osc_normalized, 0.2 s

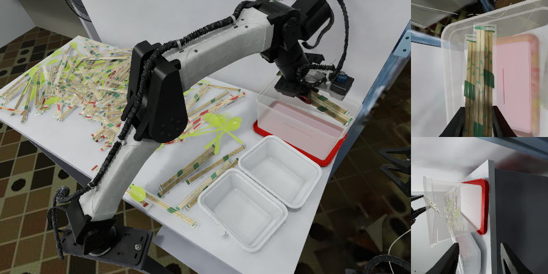R 266 -294 72, 63 64 -44, -20 -41 -89, 49. L 386 -124 143, 13 -51 -85, -79 47 -40, 30. Camera -82 -5 583, 57 20 -80, 20 -97 -10

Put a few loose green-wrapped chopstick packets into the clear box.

[0.000, 0.000, 0.000, 0.000, 0.000, 0.000, -0.06, 0.022, -0.011, -0.135, -0.008, 0.054, -0.013, 0.47]
